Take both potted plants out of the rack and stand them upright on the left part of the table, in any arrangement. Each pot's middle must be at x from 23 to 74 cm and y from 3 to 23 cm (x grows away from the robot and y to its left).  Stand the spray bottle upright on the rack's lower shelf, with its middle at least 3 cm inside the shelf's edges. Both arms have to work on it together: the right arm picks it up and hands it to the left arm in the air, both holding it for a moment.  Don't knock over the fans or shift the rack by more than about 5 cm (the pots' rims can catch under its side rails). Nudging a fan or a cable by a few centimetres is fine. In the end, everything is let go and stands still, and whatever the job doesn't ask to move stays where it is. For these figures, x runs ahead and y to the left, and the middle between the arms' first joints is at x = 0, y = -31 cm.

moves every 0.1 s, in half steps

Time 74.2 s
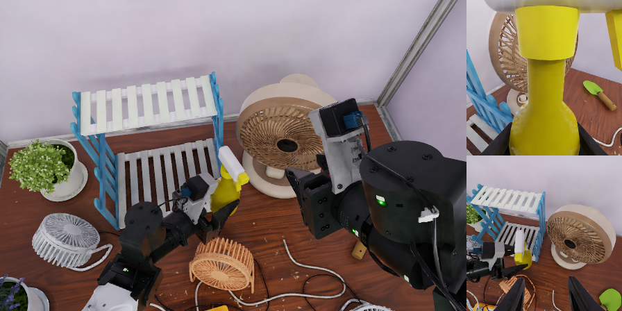C560 R526598303463554575590502543045 L501650316573516566567497426057

R497526508491500492500 L438530497484490501490
R497524508493500493500 L448524507492486499490
R494524509493500493500 L454530516500482498490
R494522509493500493500 L448542529505476497490
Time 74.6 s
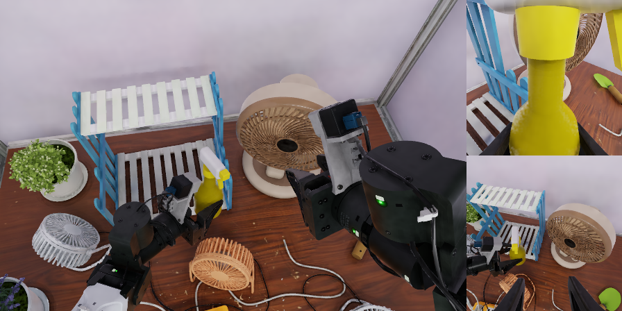C560 R526598302463555575590501543045 L492658318567524570574491433057

R494522509493500493500 L456534529507480497490
R496522509493500493500 L452542538509476498490
R496524509493500493500 L451536546513474496490
R496522509493500493500 L449540554517470497490
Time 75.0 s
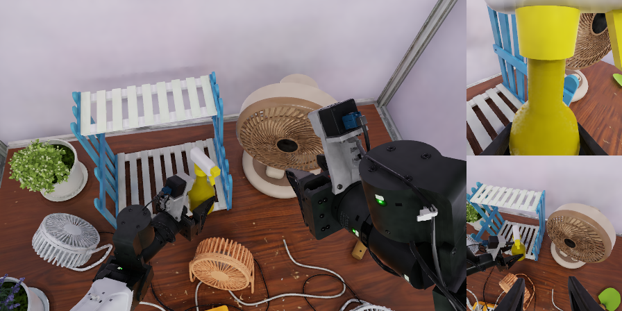C560 R526598302463555575590501544045 L487668324559524577580491441057

R496522509493502495500 L458530541515476497490
R494522509493502495500 L454516551519476497490
R494522509493502495500 L450500562523476496490
R494522509493502495500 L445502575527474497490
